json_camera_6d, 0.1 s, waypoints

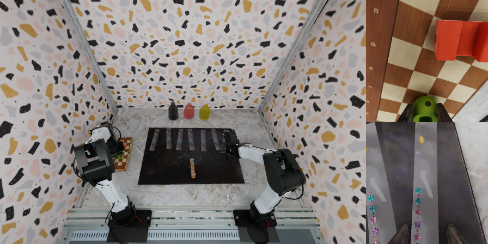R 282 165 980, 9 11 99, 98 16 -10, 46. L -385 204 913, 0 66 75, 92 -30 26, 24. Camera 878, 1 -65 -76
{"right": {"position": [0.282, 0.165, 0.980], "rotation": [0.168, -0.982, 0.091, 0.982, 0.159, -0.103], "gripper": 0.046}, "left": {"position": [-0.385, 0.204, 0.913], "rotation": [-0.397, -0.692, 0.603, 0.918, -0.301, 0.258], "gripper": 0.024}}

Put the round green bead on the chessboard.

{"right": {"position": [0.282, 0.166, 0.980], "rotation": [0.163, -0.983, 0.083, 0.982, 0.154, -0.108], "gripper": 0.046}, "left": {"position": [-0.389, 0.201, 0.910], "rotation": [-0.395, -0.695, 0.601, 0.919, -0.294, 0.264], "gripper": 0.013}}
